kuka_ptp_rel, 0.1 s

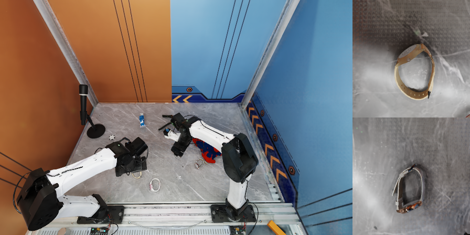R joints 36 107 82 -56 -5 -23, 303 -66 95, 10 17 -98, 87 -50 0, 89. L joints -42 75 50 -59 -9 -55, 186 175 93, 18 5 -98, 24 -97 -1, 97. Camera -133 -31 855, 66 -1 -75, -1 -100 1

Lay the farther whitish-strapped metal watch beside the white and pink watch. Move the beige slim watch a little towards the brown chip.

R: PTP_REL {A1 0.23, A2 1.09, A3 -1.21, A4 2.34, A5 0.04, A6 0.24}
R: GRIP(89.5)
L: PTP_REL {A1 0.30, A2 1.30, A3 -1.69, A4 3.08, A5 -0.12, A6 0.53}
L: GRIP(98.1)
